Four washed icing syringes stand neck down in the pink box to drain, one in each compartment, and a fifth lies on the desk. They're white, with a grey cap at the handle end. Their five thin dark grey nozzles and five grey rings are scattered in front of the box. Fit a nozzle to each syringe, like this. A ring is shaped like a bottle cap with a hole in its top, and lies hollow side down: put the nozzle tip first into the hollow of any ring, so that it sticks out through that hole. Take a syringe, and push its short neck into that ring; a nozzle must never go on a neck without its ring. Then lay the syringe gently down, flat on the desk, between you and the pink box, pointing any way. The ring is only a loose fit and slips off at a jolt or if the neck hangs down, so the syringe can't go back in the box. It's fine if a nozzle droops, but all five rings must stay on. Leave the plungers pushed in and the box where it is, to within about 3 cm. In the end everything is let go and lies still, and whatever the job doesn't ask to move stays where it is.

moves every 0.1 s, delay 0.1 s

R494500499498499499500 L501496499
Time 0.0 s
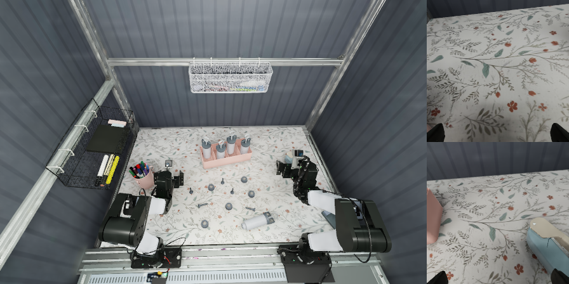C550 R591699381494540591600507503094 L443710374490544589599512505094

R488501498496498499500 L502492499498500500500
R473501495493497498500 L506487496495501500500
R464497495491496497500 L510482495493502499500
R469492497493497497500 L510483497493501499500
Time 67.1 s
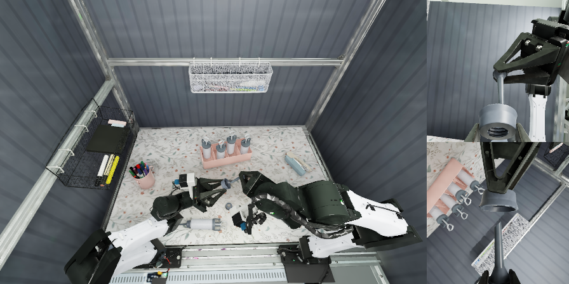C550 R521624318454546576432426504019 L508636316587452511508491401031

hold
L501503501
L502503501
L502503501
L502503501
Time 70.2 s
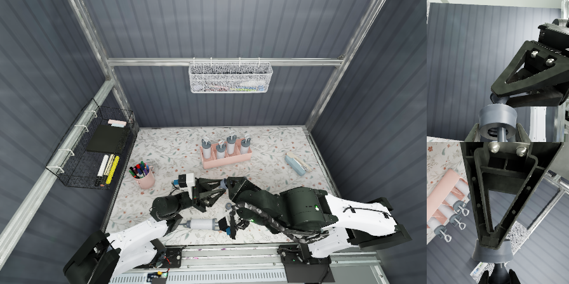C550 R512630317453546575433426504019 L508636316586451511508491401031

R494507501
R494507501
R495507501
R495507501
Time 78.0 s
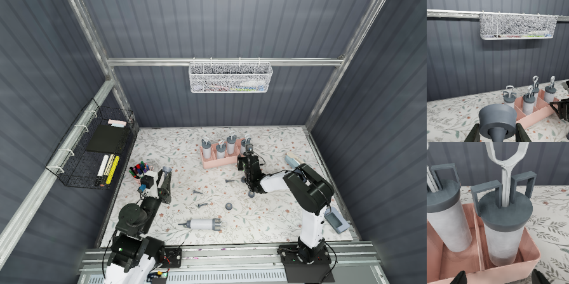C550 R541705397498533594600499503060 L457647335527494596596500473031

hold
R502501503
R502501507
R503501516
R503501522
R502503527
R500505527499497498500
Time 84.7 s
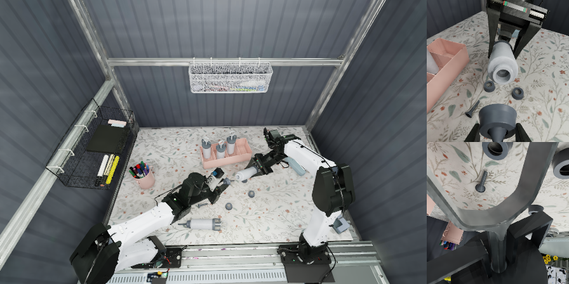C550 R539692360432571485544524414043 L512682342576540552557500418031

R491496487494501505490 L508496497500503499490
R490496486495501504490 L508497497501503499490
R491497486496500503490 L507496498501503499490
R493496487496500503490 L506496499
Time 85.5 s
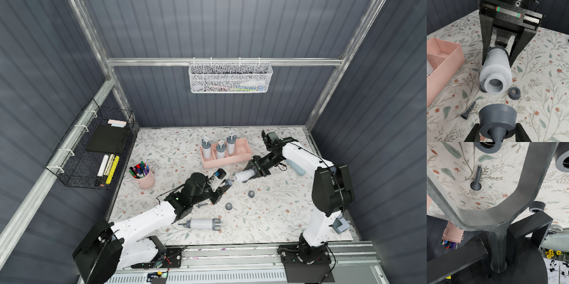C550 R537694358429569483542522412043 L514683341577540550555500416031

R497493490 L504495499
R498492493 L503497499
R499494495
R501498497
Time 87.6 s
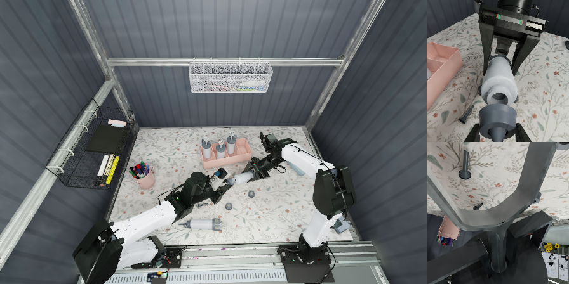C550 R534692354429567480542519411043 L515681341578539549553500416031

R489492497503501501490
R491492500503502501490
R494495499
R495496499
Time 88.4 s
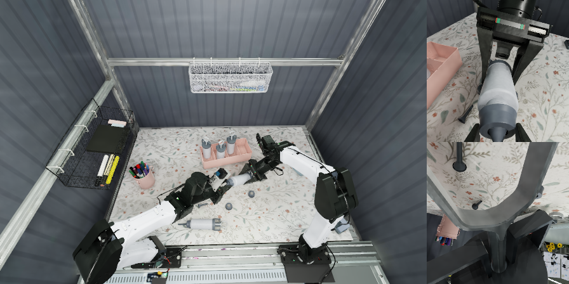C550 R531692351428567481541518411043 L515682341578539549553500415031

R493499498
R493499498503499500490
R492497498504499499490 L500497501500500500490
R492495498504499498490 L501496501499500502490
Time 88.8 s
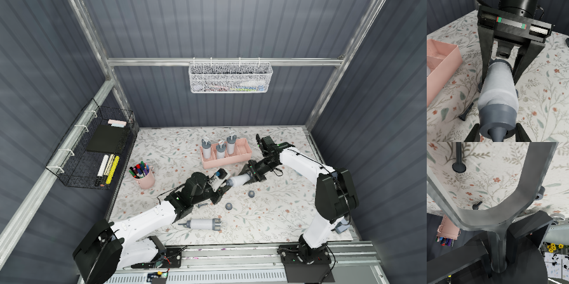C550 R530693351428567481541519411043 L515682341577541549554500416031

R492492497505499496490 L501496501498500504490
R492489497506498495490 L501494501497501505490
R491486497507498494490 L502494501497501506490
R491485497507498494490 L502493501497501506490
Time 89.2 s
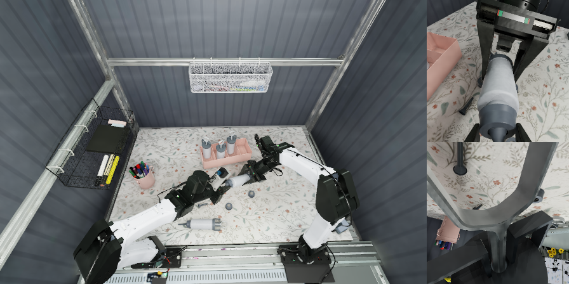C550 R530693351431571483541519411043 L515683341575547547554499416031

R492485497506498495490 L502493501498500504490
R494487497505499496490 L502494500499500503490
R496491498503499497490 L502495500
R496492499502499498490 L502495501
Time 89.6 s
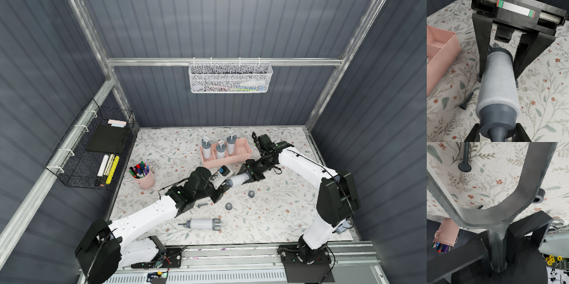C550 R529691351435575486543521412043 L515682341572552545554498416031

R498493501 L502495502
R500494503 L502495502
R500495502 L502496501
R500495502 L501496501
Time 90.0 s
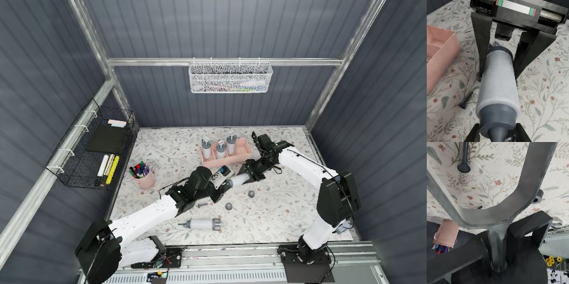C550 R529690350436575486543520412043 L515682341572553545554498416031

R499495502 L501496501
R498495503 L501496501
R498495503 L501496501
R498495503 L501496501
R499496502 L501497501
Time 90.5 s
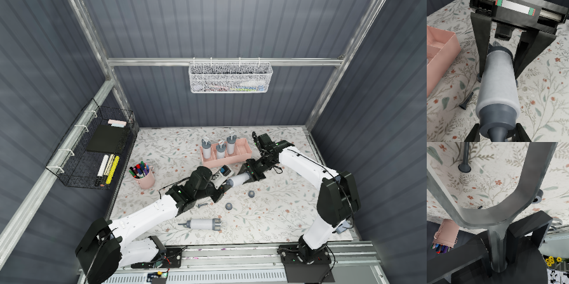C550 R529690351436575486544521413043 L515682341572553545554499416031

R499498501
hold
hold
hold
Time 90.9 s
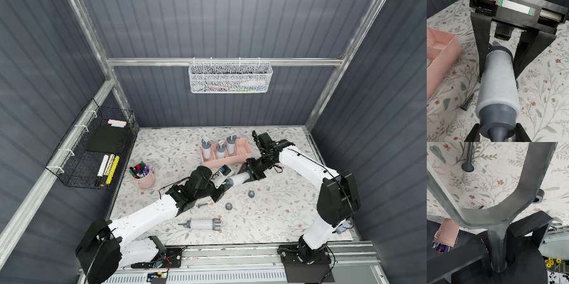C550 R529689351436576487544522413043 L515681341572552546554499416031

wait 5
L499500499500500500531
L499500499500500500531
L494499496499501500520
R502500503 L488501491497501502500
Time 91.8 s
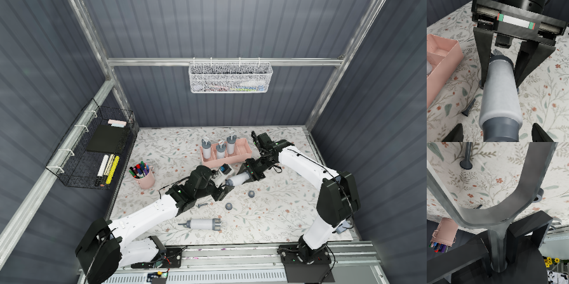C550 R528689350436576486545522414043 L516679342573549547554500416061

R506503503 L478496484497501503500
R510506501500501499490 L470494479496501504500
R517515490499501496490 L466499479495501506500
R524523479497501492490 L467507480493502508500
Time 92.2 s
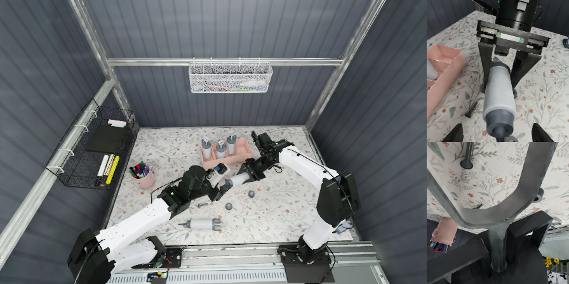C550 R529689350436576486546522414043 L512671339576544549553501415061

R522520480498501493490 L477518484491503510500
R522515478500501492490 L482524488491504510500
R523515476501501491490 L486526490491505510500
R527521469500502488490 L485526492492505510500
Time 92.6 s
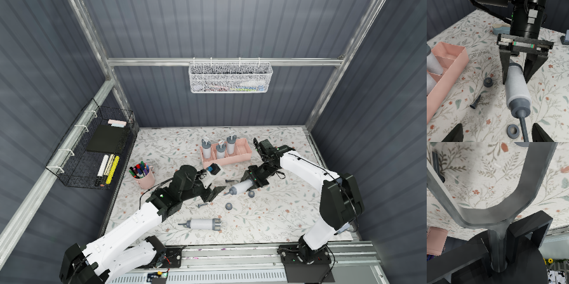C550 R533695344440578481547515413043 L506669337575545548552502415061

R523518477501502490490 L488523491493504508500
R522519478501502489490 L490522492493505508500
R522521475500502489490 L490523493493505508500
R525525468499502487490 L489525495493505508500
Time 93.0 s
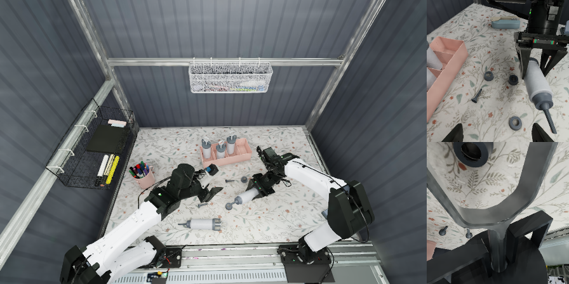C550 R540701335447582480548509413043 L504671337575549545550503413061

R521520475499502489490 L490523494493505508500
R520521478501502488490 L490524494493506508500
R521525477502502487490 L489525494492507508500
R520525478501502487490 L489524494492506508500
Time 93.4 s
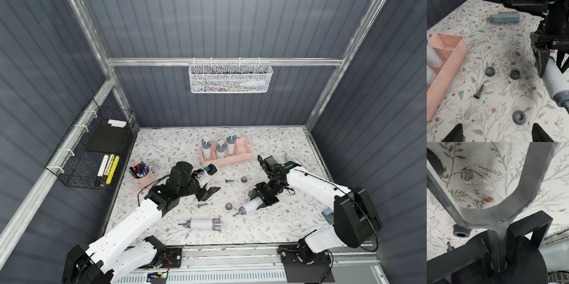C550 R545707326454586478549503413043 L502674339575552542547505412061

R518526484503503487490 L489526493492507508500
R514527493505503486490 L488526493492508508500
R512527496506503487490 L487528494492509509500
R510525500506504488490 L486528494492510509500
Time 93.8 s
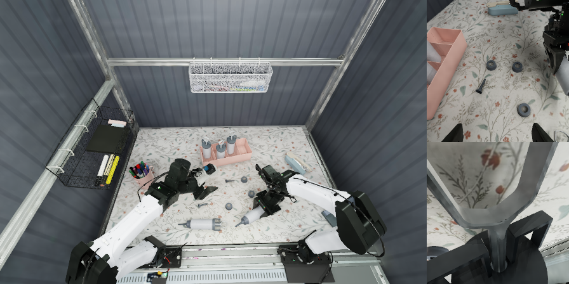C550 R548714320464590477550498414043 L499677341574555539542506410061

R509522503506504490490 L487528492492511509500
R508520503505504491490 L486528491491511509500
R508519502504503492490 L487528490491511509500
R507519500503503492490 L487527489491510508500
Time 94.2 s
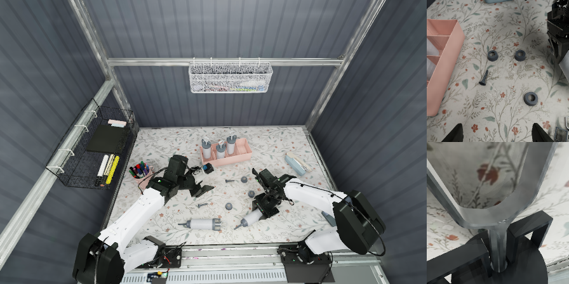C550 R548718320468593482550500413043 L496682344573560533536508407061

R507517499502503493490 L487527489491510508500
R507516498502503493490 L486527489490510508500
R508514499501503494504 L486526489490510508500
R508513498501503494500 L486526488490510507500
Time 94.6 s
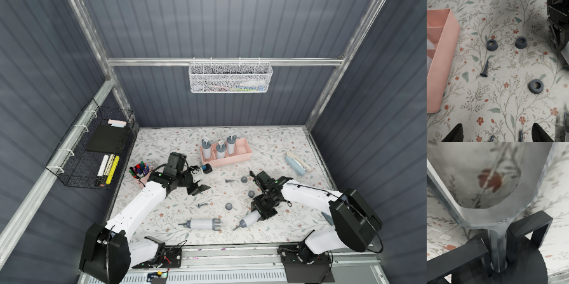C550 R547721320470594483550500413043 L492686346571565528528510405061

R509511498501503494505 L486526486490511507500
R509509498501503494500 L486526486489511507500
R509509497501502494507 L487525486489510507500
R509509497501502495500 L487524485489510506500
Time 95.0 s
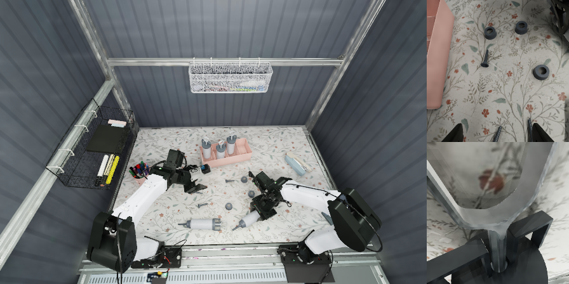C550 R546722320471594484549500413043 L489691349568570523520512403061

R510508497500502495509 L487524484488510506500
R510508498500502495500 L486524484488510506500
R510507497500502495514 L487524484488510506477
R510506497500502495500 L486523482488509506477
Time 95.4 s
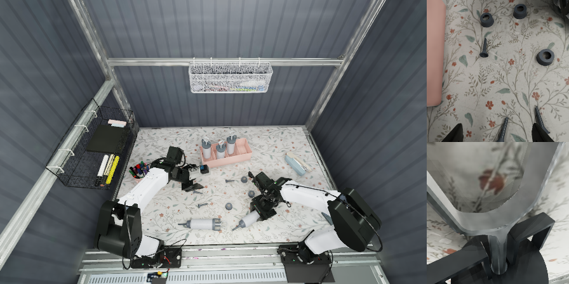C550 R546722320471595485549501413043 L486695351565574518513512402061

R507499498500501497509 L486523482488509506487
R501490501 L486523482487509506500
R499477501 L485524483487509507500
R498465502 L484524482487508507500
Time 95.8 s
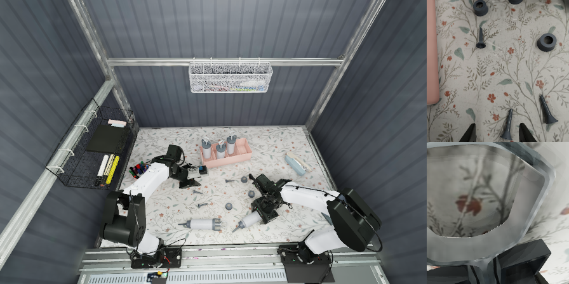C550 R550724319476596484547497412058 L483700353563577512504512401038

R492454505 L483523482487508508500
R489451506501498501500 L483523481487508508500
R479461507500494499500 L484523481487508508500
R471471509500492497500 L484523480486508508500
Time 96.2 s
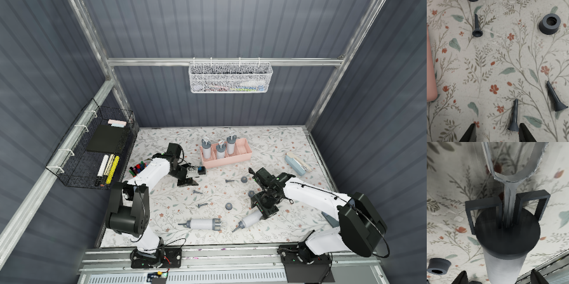C550 R547713321475596487548500412058 L480704356559580507496512401038

R476484506499493497500 L486519478486506506500
R474494509500493496500 L487517477486505505500
R472497512501492496500 L488517476486504505500
R462497518502490497500 L488518477486504505500
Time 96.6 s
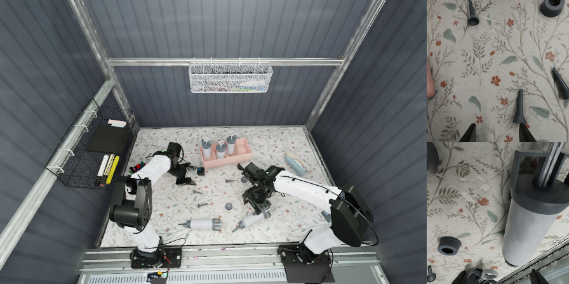C550 R539709324479597485555499416058 L478707357556583505490512401038

R469496515502492499500 L489516476486503505500
R472498514503492499500 L490517475485502504500
R474499512502492498500 L491516475486502504500
R472500513502491498500 L492517475485502503500
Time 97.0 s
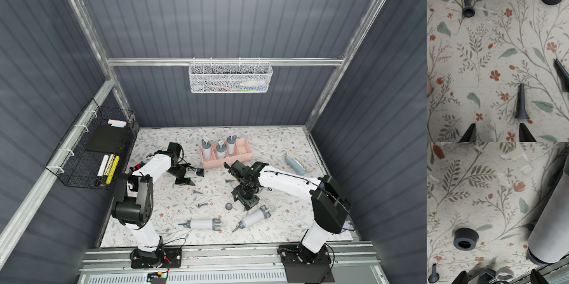C550 R528710328485598485562498421058 L476710358553585503486512402038

R475501512502492499500 L492517475486501503500
R484499508502493499500 L492514476486501502500
R488499506501494500500 L493513476487500502500
R488500506501495500500 L493514475486500502500
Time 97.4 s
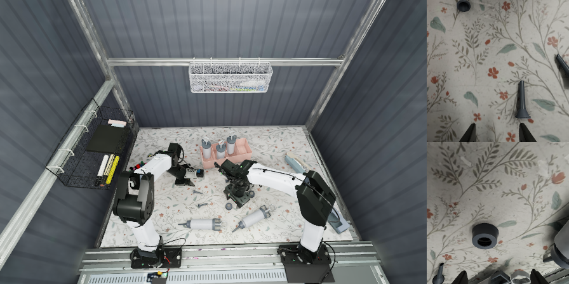C550 R521712332487598486566498425058 L475712358552585501485511402038

R488501505501495500500 L494514475486500502500
R488501505501495500500 L494515474486500502500
R489500505501495500500 L494515473486500502500
R489499505501496501500 L494515473486500502500
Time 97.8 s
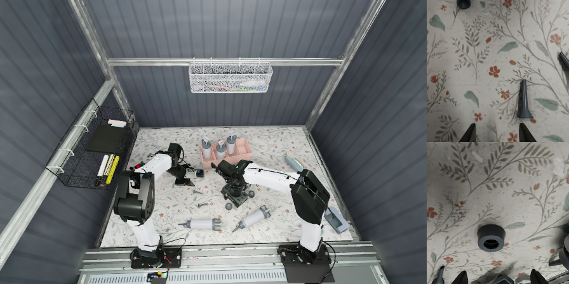C550 R519714333489598486568497427058 L475713359552585502484511402038

R491500504500496501500 L494515471485500502500
R493501503500497501500 L494516470485500502500
R494500503500497501500 L494515470485500502500
R494498503501497502500 L494515469485500502500
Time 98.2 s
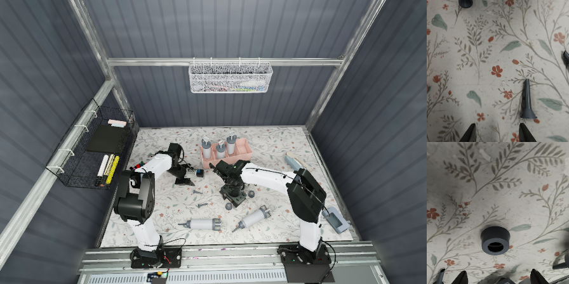C550 R518715333490599486569496428058 L475713360552585503484513402038

R493497503501497502500 L494515469484500502500
R493497503501498502500 L494515468484499502500
R494497503501498502500 L494512470485499502500
R494497503501498502500 L495507476488499501500
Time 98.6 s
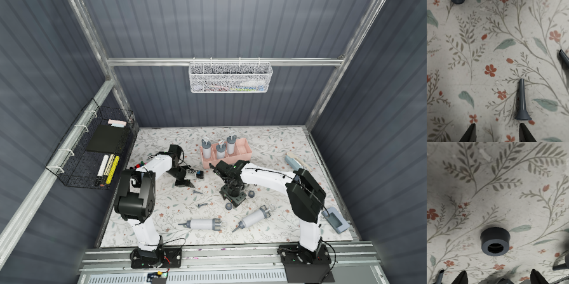C550 R518716333490599486570496428058 L475716357551586499484508402038

R494497503 L497502483491500501500
R495497502 L499501489494500500500
R497499501 L500500492496500500500
L501499497
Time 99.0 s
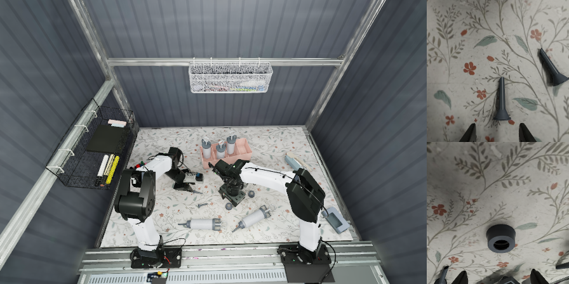C550 R516715334489599487571498429058 L473717352550586492485500401038

hold
hold
hold
hold
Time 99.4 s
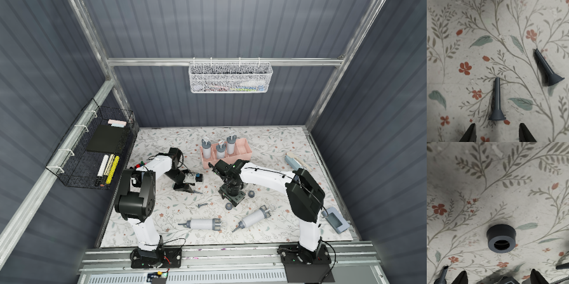C550 R516715334489599487571498430058 L473717352550586491485498401038

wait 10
R500502500 L500502501
R501506500 L500504500
R502513500 L500511499
R504521499 L500517498
R506528497 L499522496
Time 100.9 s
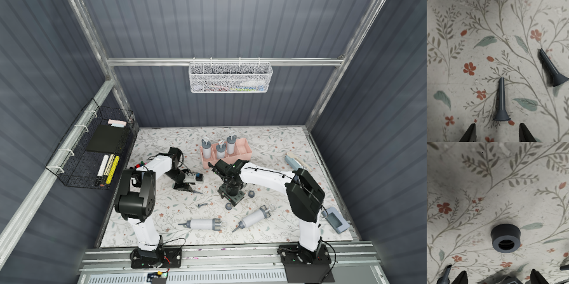C550 R515716334488598488571500430058 L474718353551586492485500401038

R507530497 L499524496
R505524499 L499519497
R503518500 L499514498
R503511500 L499509499
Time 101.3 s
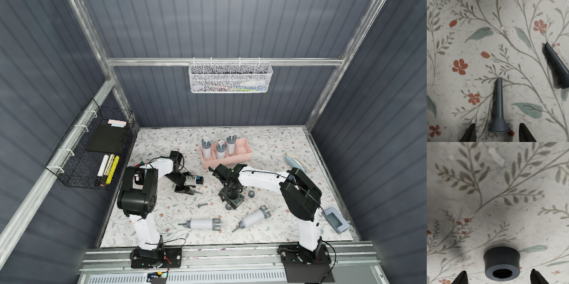C550 R516723334489598487571499430058 L474724352551586491485499401038

R504508499 L499506498
R506507497 L499506496
R507507496 L499505495
R507507496 L499505495
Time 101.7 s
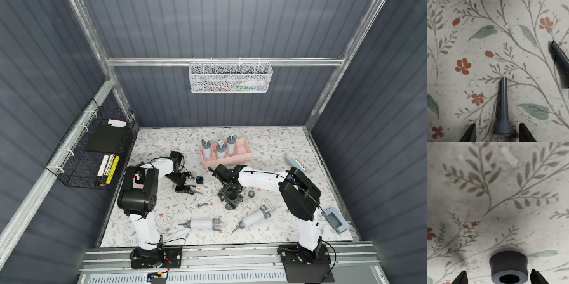C550 R515724334487598488571500430058 L474724353551586493485501401038

R506505497 L499505495
R503502499499500499463 L499504495498500500471
R502501499499500499463 L499503497499500500471
R501501500500500500480 L499501499500500500485
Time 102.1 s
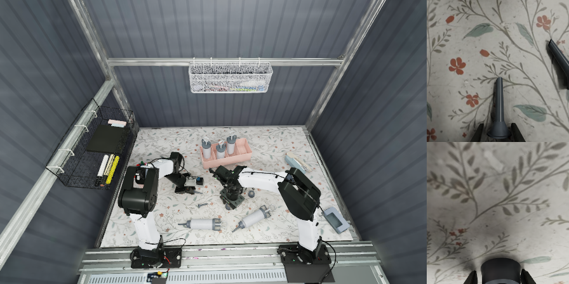C550 R517725333489598487571499430036 L474725352551586491485499401021

R501500500500500500490 L499501499500500500491
R501501500500500500490 L499501499500500500491
R501500500500500500490 L499501499500500501491
R501496500 L499496499
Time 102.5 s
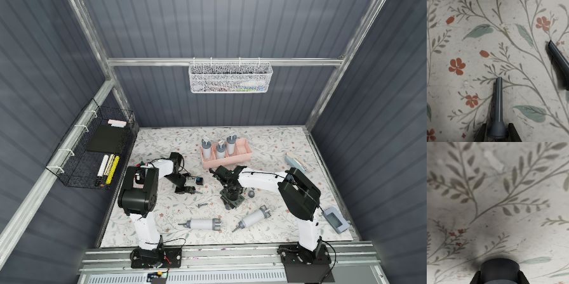C550 R517725333489598487571499430031 L474725352551585492485499401019

R501491500 L499491499
R500481500502499500490 L500479498501501501490
R499471500504498501490 L501468496503502502490
R497461500509496503490 L504454495508503502490
R492453504516494507490 L507445496513504502490
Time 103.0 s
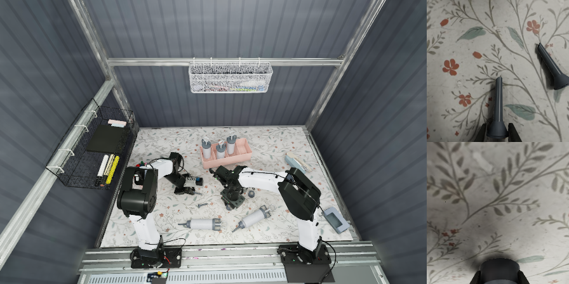C550 R518725333490598485571497430031 L473724350551585489485497401019

R488451505522492510490 L510444493516506503490
R488457504525490510490 L511448489516506504490
R490465505527490510490 L510452487516506505490
R489467508528490510490 L509455485516506505490
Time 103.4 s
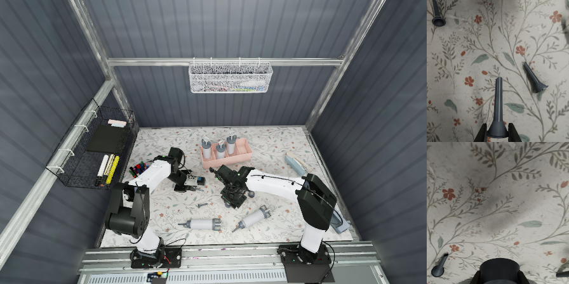C550 R516713331483598500577514437031 L477707347550586501478514403019

R487464510529490512490 L509457485516505506490
R485461511530490513490 L508457485516504506490
R484459512531490514490 L508457487516504505490
R485458511532491514490 L508455489517503505490
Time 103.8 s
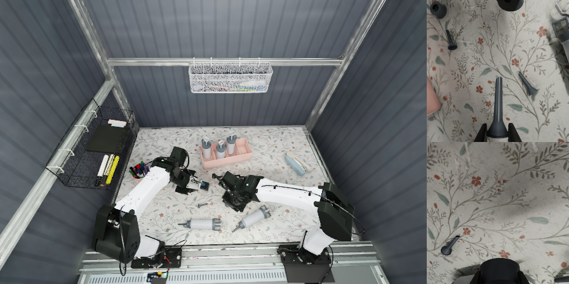C550 R515708330474595518582532452031 L481695341548587510469527409019

R486456511532491514490 L509452492519503504490
R486454511532491515490 L510450493520503504490
R486452511532491516490 L508450493520503503490
R487451510532491516490 L508450494520502503490
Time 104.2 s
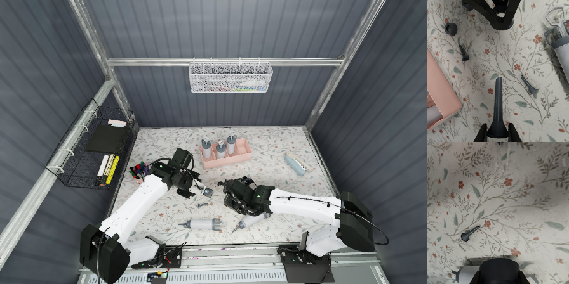C550 R514702329464587534583547469031 L485685336546587518461538416019

R488450509531491516490 L508450494521502503490
R488448508532491517490 L508449494521502503490
R489446507532491517490 L507448495521502502490
R489444505532491518490 L506448496521501502490
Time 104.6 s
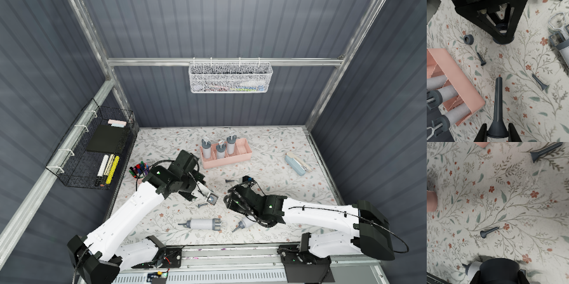C550 R514695329450571550580560495031 L490671331545584530452551429019

R490442505531491518490 L506448495521501501490
R491440504531491519490 L507448495522501501490
R493439502531491519490 L506447496522501500490
R495438499531490520490 L506446496522501500490
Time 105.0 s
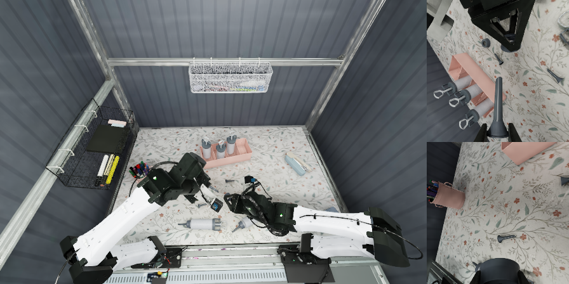C550 R513687328437552558572566519031 L495660328545580540444560443019

R496437498531490520490 L505446497522500499490
R497435496531490520490 L506447497522501500490
R498434494531489521490 L506449498522501500490
R500434492531488521490 L506449499522501500490
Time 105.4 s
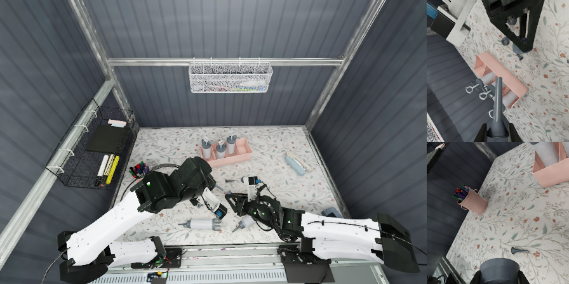C550 R514679327426531560563565543031 L499647324547573550439568459019

R503433491531487521490 L506449499522501500490
R505432490531487521490 L505447499522501499490
R506431487531487521490 L505448499522501499490
R508432484531486521490 L505448499522501499490
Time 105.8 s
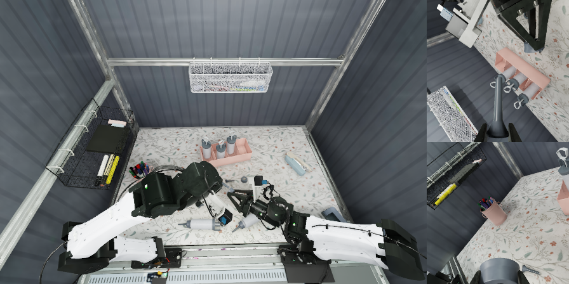C550 R515671326418509556550558564031 L504636320550565558435572476019

R510433481531486520490 L505454500520501499490
R512433480531485520490 L505458501518500498490
R514434477532485520490 L504470503514498498490
R515436476532485520490 L504476503511497497490
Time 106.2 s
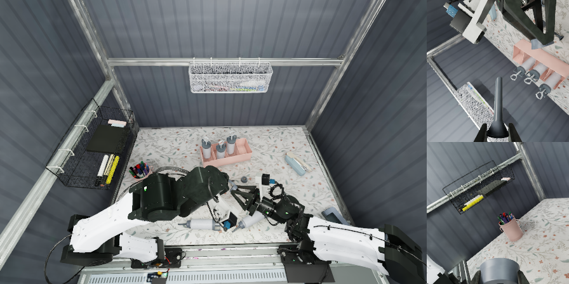C550 R517660325412488546536547581031 L508627318551557564431572491019

R513447477526488516490 L501480504508497495490
R512451476524488515490 L502481504506497494490
R512456477522489514490 L502482504505496493490
R513459480520490513490 L504483503505496492490
